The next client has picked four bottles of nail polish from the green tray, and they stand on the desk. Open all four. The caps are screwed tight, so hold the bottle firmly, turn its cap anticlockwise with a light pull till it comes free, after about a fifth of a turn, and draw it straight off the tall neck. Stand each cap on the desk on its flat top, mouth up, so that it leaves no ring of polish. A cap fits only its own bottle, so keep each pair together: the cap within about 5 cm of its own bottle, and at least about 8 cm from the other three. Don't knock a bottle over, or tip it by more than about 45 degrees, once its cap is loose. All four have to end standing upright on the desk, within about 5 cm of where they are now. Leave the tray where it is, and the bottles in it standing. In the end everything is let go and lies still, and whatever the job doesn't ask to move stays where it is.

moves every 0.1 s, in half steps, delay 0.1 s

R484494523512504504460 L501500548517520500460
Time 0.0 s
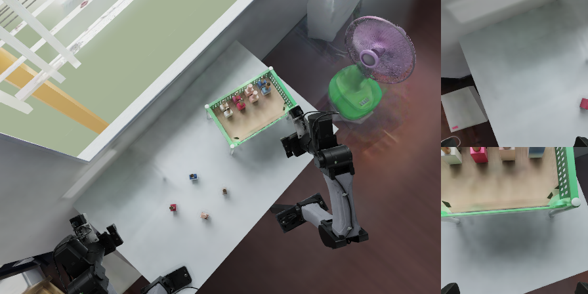C580 R559756308477587544589501546092 L402759230480588543590500543092

R471490546522508507460 L504498594534540501460
R429500551528502512470 L515518638548558496473
R392506547533492516489 L522530662556568493492
R360518526531482520494 L538546665560574493500
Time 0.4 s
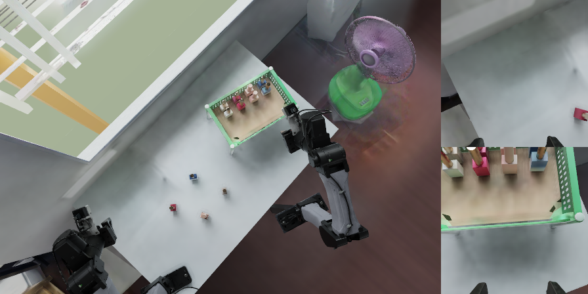C580 R553759313475584548588500547046 L403763240489583554595493530048

R347518510530480526500 L554546664565580492500
R345516490526480528500 L572544652570584496500
R343516477519480528500 L582540640573586496500
R345514465515482526500 L598540625575588500500
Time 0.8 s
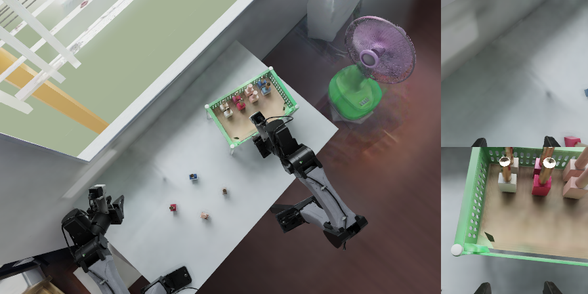C580 R528769310461579547579502562043 L409778260517569570598482494045

R345516461511484524500 L609538612576588501500
R346536455510488522500 L622538596575588504500
R350550450509490520500 L629540582577588506500
R363558439511494524500 L634548551577588503500
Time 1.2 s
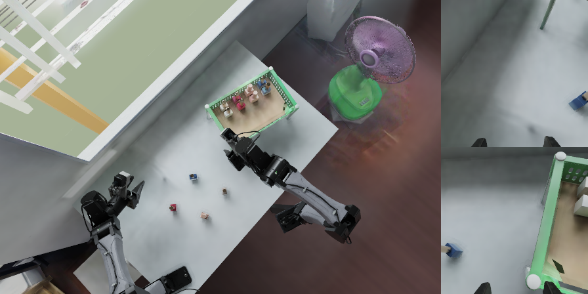C580 R501778297447574541566506575043 L427795277551547572584487448045

R370554431514496527500 L638558524577586498500
R393562415513490523500 L631568490565578492500
R409570402511484519500 L625574467554570487500
R443560418508486512500 L595558462534550486500
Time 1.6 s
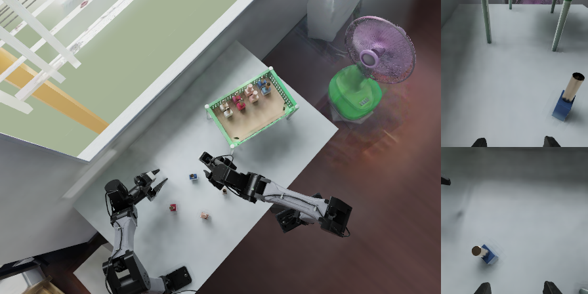C580 R485793280439571537557505582043 L447812278577529557560499420045

R469550437505490507500 L567546464517534486500
R482518474503498508500 L537514477513522491500
R487500495503504508500 L523498487510516493500
R488494503503506508500 L516494489508512494500
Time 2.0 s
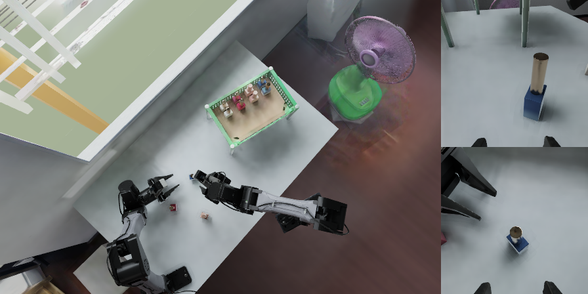C580 R482800272437570533551505586043 L453818275583524551552501415045

R491496504502504506500 L516496489505512494500
R491498501 L516496489504510495500
R493500500 L516498489503510493500
R496500501 L513498491501508494500
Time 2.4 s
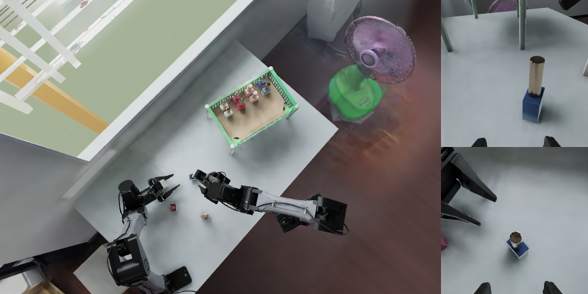C580 R481799272436569535552505585043 L454817274584522549550503413045

L509500492499506496500
L504502495
L502502496
hold
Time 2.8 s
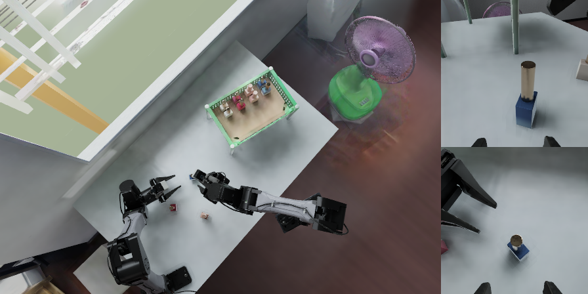C580 R481799272436568535553506585043 L455817274586520547547503412045

hold
hold
R489512505501500494500 L515510494496510498500
R478522510502500492500 L531518488495518496500
R468530517500500490500 L543520495494524495500
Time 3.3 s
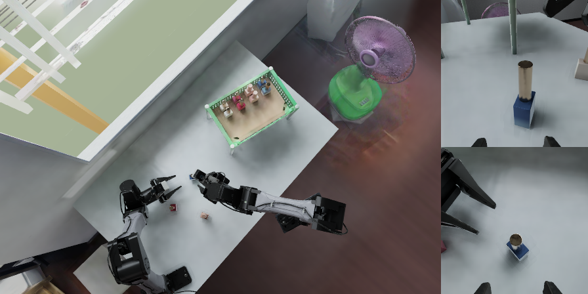C580 R480803273439571535553504585043 L457819273588520544544502410045

R457520522500500493500 L544516504497524495500
R450510527502502496500 L541512513498522497500
R452510528502502496500 L537512516498520497500
R459512528501502497500 L536512517497516499500
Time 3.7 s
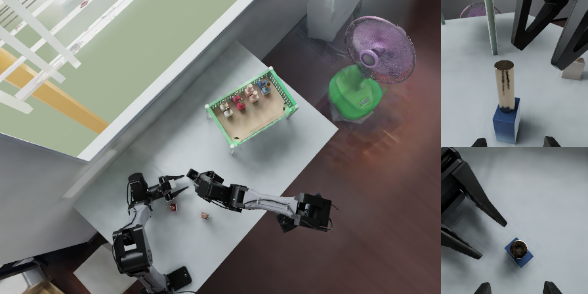C580 R476810274443575534553502585043 L464822274592519533534501406045

R464510529501504497500 L536512517498514501500
R470502528 L531510517498510501500
R475496527 L526508521497506502500
R486488522 L515504519
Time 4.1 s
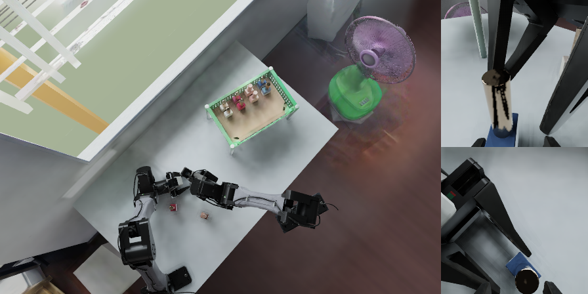C580 R471815276446577534554500584043 L471825276595519525525502403045

R488482518502502503500 L506498520
R490480517 L499498520
R490480517 L496498519
R490480517 L497498517
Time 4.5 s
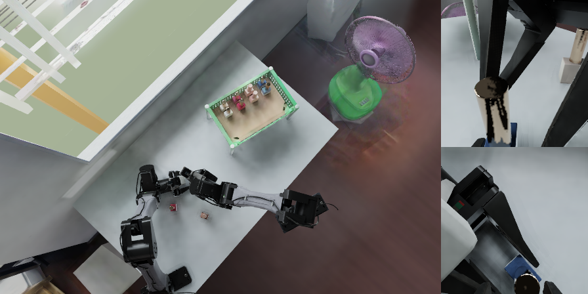C580 R471816276446577534554500584043 L472825276595519524524501403045

R490480517 L496498515
R490480517 L496498515
R493484515 L496498515
R500494510 L497498514
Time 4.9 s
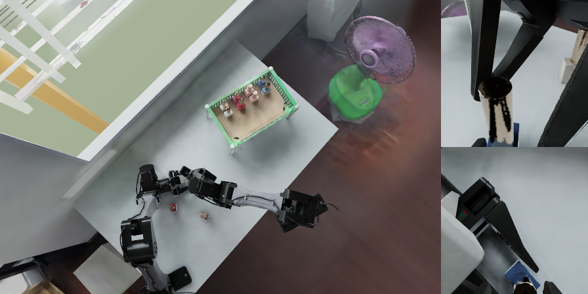C580 R470814277445576535555501584043 L472825277595519524524501403045

R502500503 L497500509
R503504501 L498502504
R502504499
R503504498
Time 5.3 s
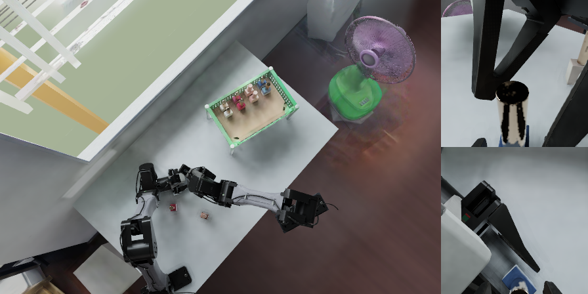C580 R469813278445575535555501583043 L472825278595520525526500403045

R503504498
R503502498
hold
hold
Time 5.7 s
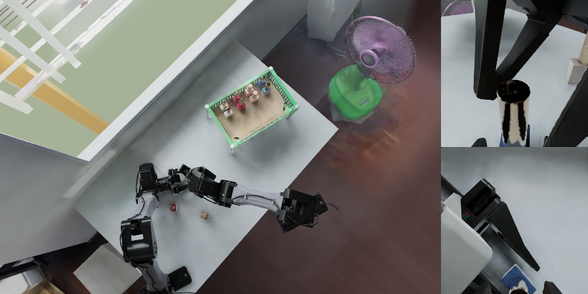C580 R470813278445576535555501584043 L472825278595520525526500403045

hold
hold
hold
R500500500498500501460 L500500500501500502460
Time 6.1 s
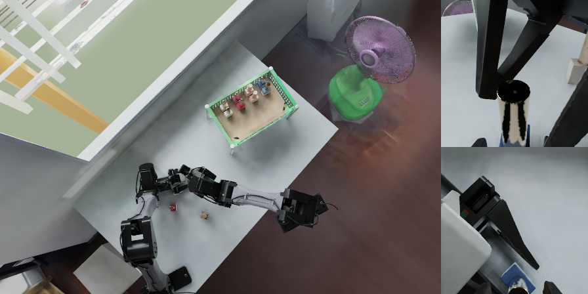C580 R470813278446576535555500584043 L472825278595520525526500403045

R500498500498500501460 L500500500501500502460
R500498500498500501480 L500500500501500502477
R499500498498500501486 L502500499500500500480
R499500498498500501486 L501500497500500500480
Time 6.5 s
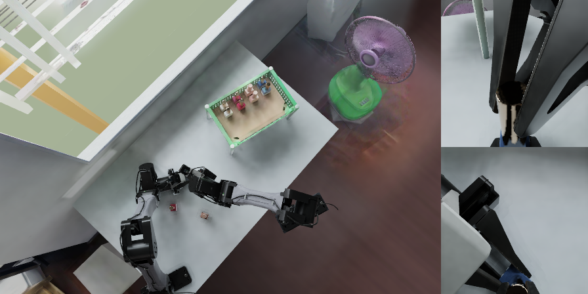C580 R470813278446576536555500583014 L472825279595520525526501403021

R499500498498500501486 L502500499500500500480
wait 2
R496498491497488499490
R492496481497474499490 L502498499
R492490481498468501490
R491488480499466503490 L502496499497498499490
R495484475501454502490 L503494501
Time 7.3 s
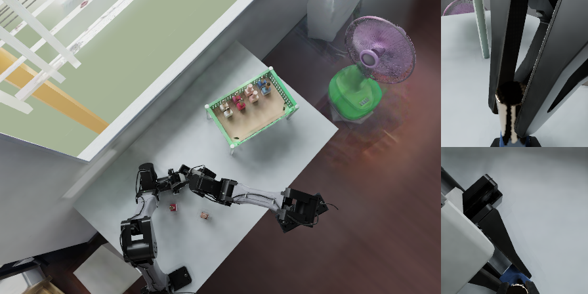C580 R470813278445577532550500586014 L471825279595520525526500403021

R498482472501442502490 L504490502
R508484466500428500490 L506486501
R518486459499420498490 L507484503
R524486457499412498490 L509480503
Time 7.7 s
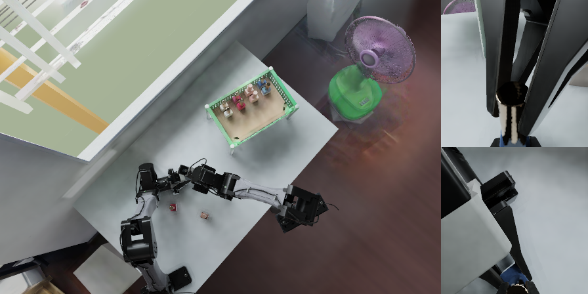C580 R470813278439578516527501596014 L472825279595520525526498404021

R527486455497408499490 L508478504
R529482454496404501490 L505476507
R529480454497402502490 L500474510504494502490
R525482456493402505490 L493478512503492505490
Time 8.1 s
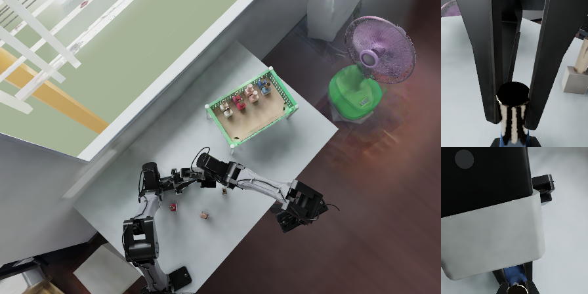C580 R474812278439578492489502599014 L476823278596519522523498403021

R527484455491402504490 L491484511503490505490
R530486455489406505490 L492488510502492506490
R533486456486410505490 L492490510501490504490
R532484459486416505490 L492490510499490506490
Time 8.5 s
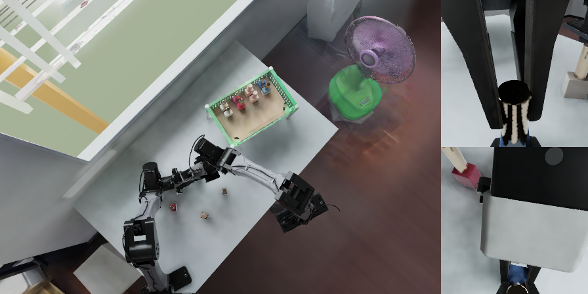C580 R474810278445578470454501589014 L476822279596519523523500403021

R532484461486422505490 L493488507501492504490
R530494462488430501490 L495480506
R528498464488438501490 L498478504
R527498469492448498490 L499478503504498499490
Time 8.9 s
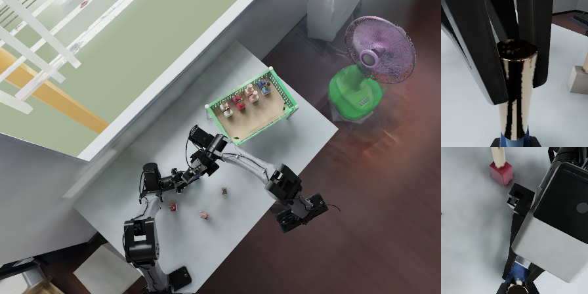C580 R474807279455576453427499569014 L475824279594522525526499403021

R524496474493458497490 L499480503506500498490
R521492478494472495490 L501482502509502499490
R521486481495484493490 L500486500511502498490
R521478481493496490490 L500490500511502498490
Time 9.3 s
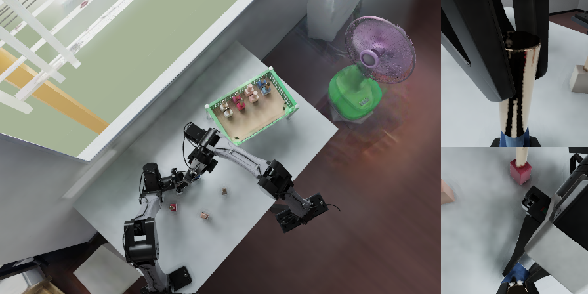C580 R474806279463576447417497555014 L475824279594522526527500404020

R519474482491502487490 L500494500511502498490
R519472482491504487490 L500498500508502497490
R519472482491502487490 L501504497506502498490
R511480488493502490490 L500508493501502497490
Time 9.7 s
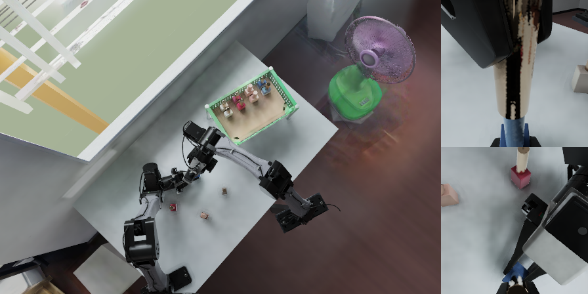C580 R474802279463577448416496554014 L475824280594522526527502404020

R502484492497502495490 L500510490498502497490
R505496489494502495490 L500506490
R510506483492502491490 L502504492
R510506483490502490490 L502502492
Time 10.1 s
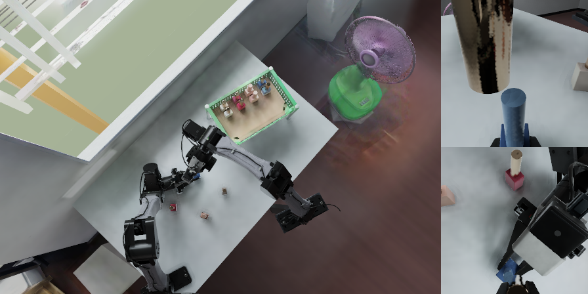C580 R473799280461577450416493554014 L475825280594522526527501404020

R512506482489502491490 L500502493
R510506483489502491490 L500502493
R510506483489502491490 L500502493
R510506483489502491490 L500502493
R510506486490502492490 L501502494
R508504487492502496490 L501502497
R505504489493500497490
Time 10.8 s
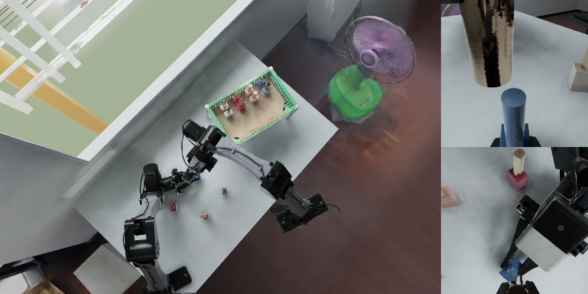C580 R474799279463578449417497556014 L475825279594521525526501403020

R503504491
R501500494
R501502494
hold
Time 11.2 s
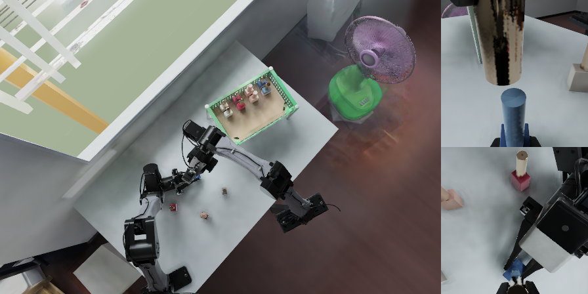C580 R474799279463577447417499556014 L475825279595520525525501403020

hold
hold
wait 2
R494488516508500509490 L497502499498500501526
R490474531517502518490 L499502498498500501526
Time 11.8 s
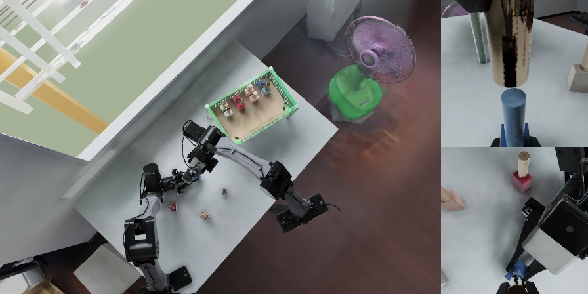C580 R474800278464576447417500556014 L475825279595520525525501403024

R479468541529498531490 L483500492493494500521
R470460548541494542490 L466494489490488500500
R463434545556490561490 L454490486477482499500
R455406543568488577490 L440486487464474500500
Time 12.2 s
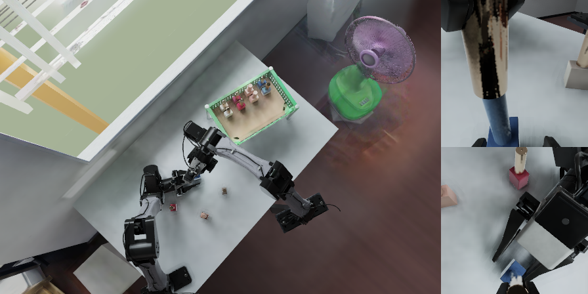C580 R473802279460576449417493555014 L475826277595520525526499403045

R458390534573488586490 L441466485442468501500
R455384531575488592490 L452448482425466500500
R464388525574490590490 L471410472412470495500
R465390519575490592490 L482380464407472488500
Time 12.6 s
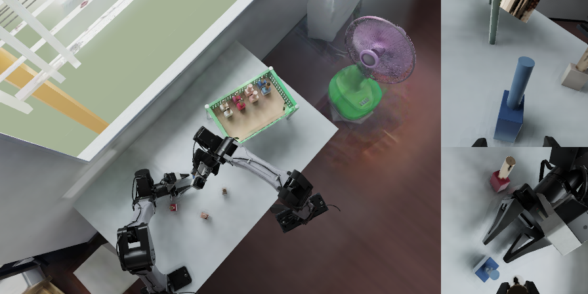C580 R474795279437570465423453543000 L467822273591528531539469413045

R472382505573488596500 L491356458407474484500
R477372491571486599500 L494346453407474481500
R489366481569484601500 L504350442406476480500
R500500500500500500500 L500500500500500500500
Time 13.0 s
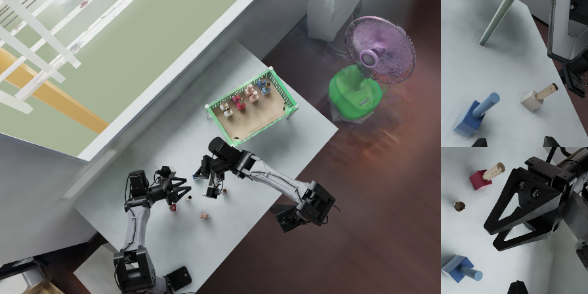C580 R476791275421556474439426527000 L467804269590533528543438435045

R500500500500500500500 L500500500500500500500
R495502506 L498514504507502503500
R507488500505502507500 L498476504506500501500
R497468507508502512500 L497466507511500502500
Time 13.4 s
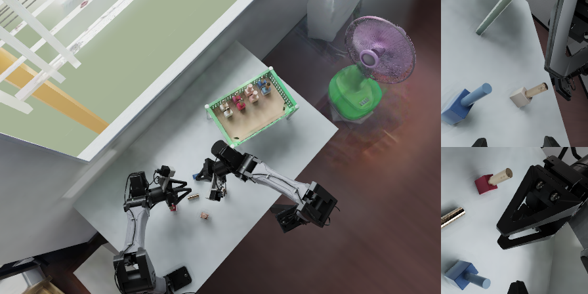C580 R477796273422556472437427527000 L467806268590534526543431442045

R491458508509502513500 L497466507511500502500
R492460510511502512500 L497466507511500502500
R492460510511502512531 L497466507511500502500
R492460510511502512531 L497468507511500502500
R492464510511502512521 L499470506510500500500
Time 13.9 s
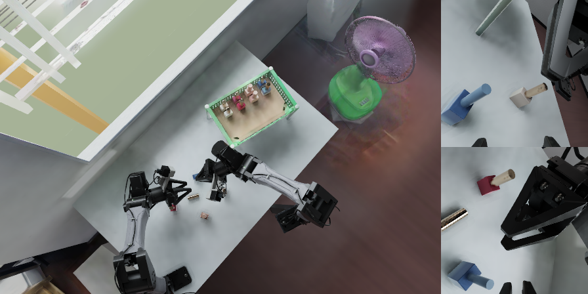C580 R477795273422556472438426526020 L467805268590534527543431441045

R492472510508502509500 L499478506506500501500
R491484508506502505500 L499490503
R494492509
R512486518501512502500 L489498495500496500500
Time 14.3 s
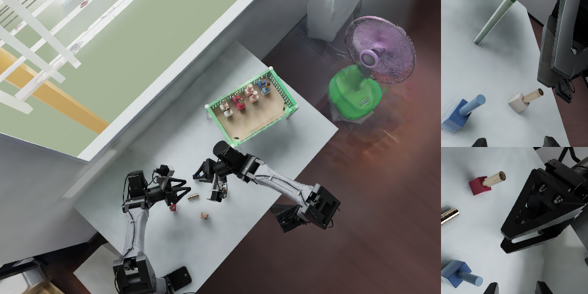C580 R477791274420553473441423525031 L467802269590533528544434439045

R530480526500520500500 L480492492500494500500
R540486526495528493500 L461492483496486505500
R547508526487536485500 L445496472490480510500
R533552509466546465500 L434496470480474516500
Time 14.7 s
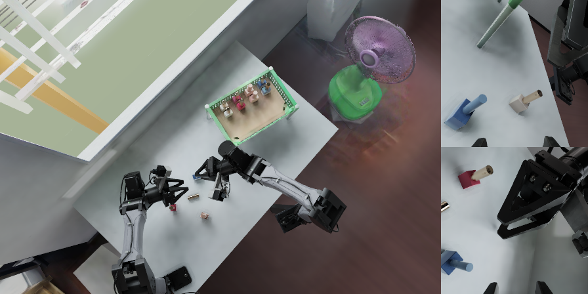C580 R479785276416551480445421527031 L464799268589534532546435439045

R520584494449556450500 L428494469471470522500
R509606477434570439500 L422484468469470529500
R501618463426578432500 L416470470471468535500
R501626463428588430500 L414456467474470537500
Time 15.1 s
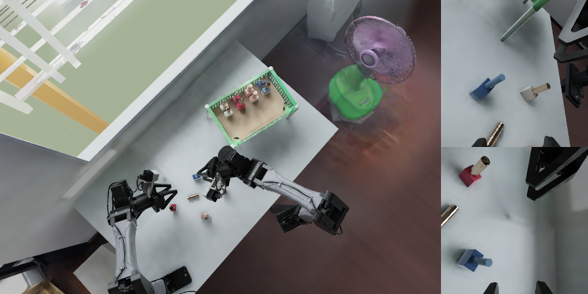C580 R480790275422561489444438554031 L453794265579546541561436453045

R503622469435594430500 L416456458474470537500
R502606467445594441500 L430458461482476530500
R495594465452590448500 L441460467490480524500
R500578468466566461500 L461474478494486516500
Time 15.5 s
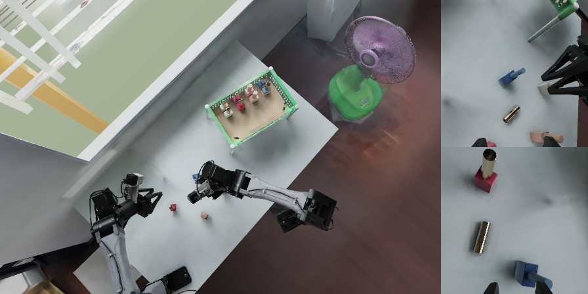C580 R476805265439579495462476589031 L440781261562561550578447467045

R505566472479542469500 L470482489498492511500
R513552487489524476500 L481496494498496508500
R512542497492514481500 L484504499497496507500
R513536501496510483500 L489508498498498504500
